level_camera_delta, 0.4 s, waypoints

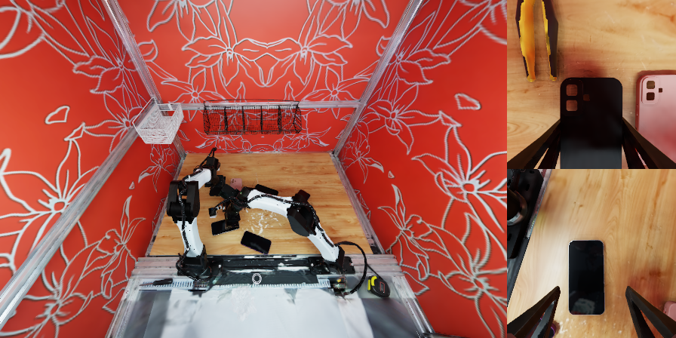R -151 805 346, -48 87 -12, -26 -1 97, 93. L -235 827 584, -1 93 36, 100 1 0, 74. Camera 867, -1 76 65, 100 1 0

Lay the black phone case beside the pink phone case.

R510508496498499495501 L500498502501498499490
